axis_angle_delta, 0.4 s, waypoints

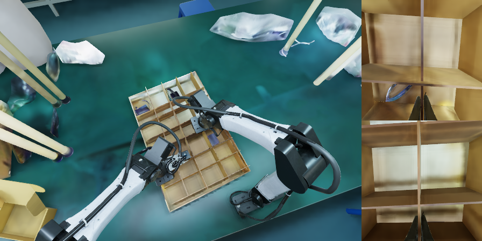R 347 -209 73, 32 0 -95, 5 -100 1, 3. L 217 -17 65, 4 -29 -96, -100 -8 -2, 3. Camera 68 -15 819, 39 -15 -91, -36 -93 0

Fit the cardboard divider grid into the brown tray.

right position: -0.1 0.0 -2.8; rotation: 0.55 0.84 0.00 1.9; gripper: 0.0
left position: 0.2 0.1 -2.2; rotation: 0.75 0.59 -0.30 1.4; gripper: 0.0
